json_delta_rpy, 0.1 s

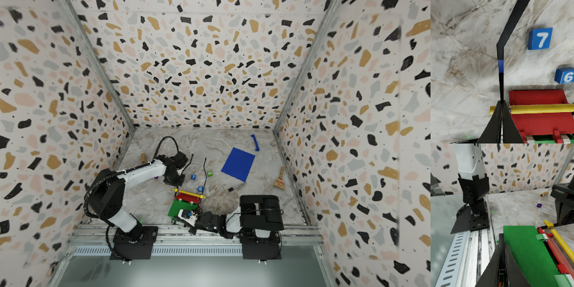R 55 88 84, 21 94 -26, 97 -22 0, 9. L 241 131 58, 6 -5 -100, -23 -97 3, 4. Camera -133 -52 872, 64 -3 -76, 0 -100 4

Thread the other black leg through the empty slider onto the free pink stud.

{"right": {"grip": 0.00}, "left": {"position": {"x": -0.2, "y": -0.7, "z": 0.0}, "grip": 0.00}}
